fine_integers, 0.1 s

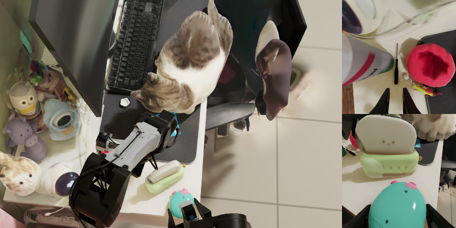R 168 -40 15, 92 24 -32, 26 -96 1, 78. L 299 124 60, 4 53 -84, 91 -37 -18, 21. Camera -115 27 1219, 43 -5 -90, -11 -99 0
16839,-3956,1530,-24163,-3336,-17420,7791,29929,12415,6029,-22351,-14305,-4672,2065

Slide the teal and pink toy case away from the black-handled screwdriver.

16830,-3953,1583,-24169,-3329,-17410,8414,29770,12743,5008,-22420,-14209,-4591,2038
